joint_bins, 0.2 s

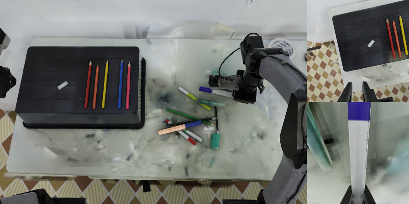R joints 4 115 80 -54 0 -75, 367 -279 23, 0 1 -100, 98 -20 0, 16. L joints 15 82 97 -82 12 25, 296 356 278, 39 -9 -91, -21 -98 0, 18. Camera 9 -4 877, 37 1 -93, 1 -100 -1

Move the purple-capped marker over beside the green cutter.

128 134 127 128 128 128 0 128 128 128 128 128 128 51
